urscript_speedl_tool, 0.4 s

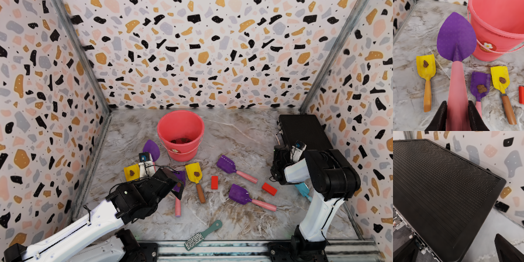R 485 821 517, 78 37 51, 61 -21 -77, 92. L -154 668 347, -13 64 76, 98 -6 21, 21. Camera 871, 0 76 65, 100 0 0

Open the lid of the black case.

speedl(in_tool([-0.006, -0.039, -0.022, 0.16, -0.03, -0.02]), a=5) # right
rq_move(1) # right
speedl(in_tool([-0.141, -0.017, 0.034, 0.00, 0.10, 0.06]), a=5) # left
rq_move(255) # left
